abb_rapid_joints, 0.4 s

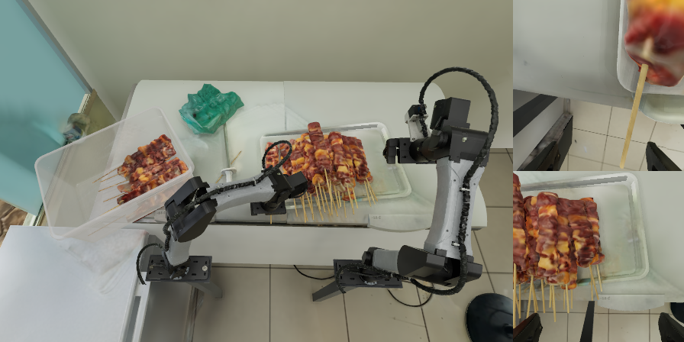R joints -12 76 99 -85 -5 -12, 272 -350 306, 47 -1 -88, 2 -100 2, 93. L joints -61 110 82 -65 -9 -67, 191 27 59, 11 14 -98, 12 -98 -12, 70. Camera -151 34 973, 47 3 -88, 3 -100 -2
T_ROB_R: MoveAbsJ [-11.7,76.5,98.8,-84.6,-5.3,-12.2], vmax, fine, tool0;
T_ROB_R: g_MoveTo 93.2;
T_ROB_L: MoveAbsJ [-60.7,110.2,81.7,-65.2,-9.3,-67.5], vmax, fine, tool0;
T_ROB_L: g_MoveTo 69.6;

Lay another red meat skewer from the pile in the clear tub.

T_ROB_L: MoveAbsJ [-54.0,113.7,91.4,-66.2,-10.2,-57.4], vmax, fine, tool0;
T_ROB_L: g_MoveTo 70.3;
